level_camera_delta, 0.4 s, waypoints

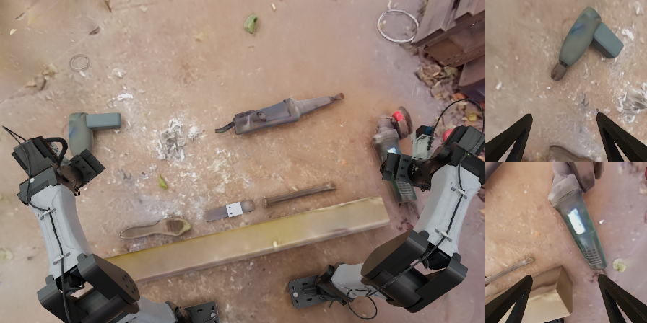R 416 800 238, -2 96 26, 97 8 -22, 92. L -432 809 237, -22 91 36, 74 -8 66, 91. Camera 949, 0 95 32, 100 0 0

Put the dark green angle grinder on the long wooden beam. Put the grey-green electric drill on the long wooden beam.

R541508542515459499501 L457525581510541506501
